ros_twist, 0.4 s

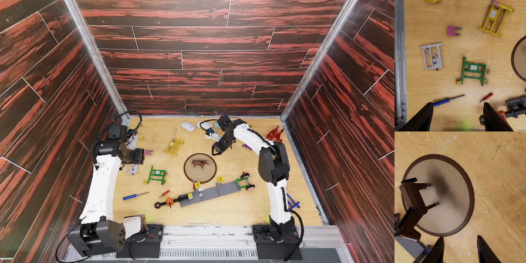R 388 -54 94, -4 38 -92, 75 -60 -28, 43. L 265 332 235, 38 -1 -92, 0 -100 1, 59. Camera -114 51 911, 62 0 -78, 0 -100 0

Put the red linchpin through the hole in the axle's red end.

right_twist: {linear: {x: 0.025, y: 0.233, z: 0.095}, angular: {x: 0.44, y: -0.60, z: 0.46}}
right_gripper: {position: 0.042}
left_twist: {linear: {x: 0.000, y: 0.000, z: 0.000}, angular: {x: 0.00, y: 0.00, z: 0.00}}
left_gripper: {position: 0.060}
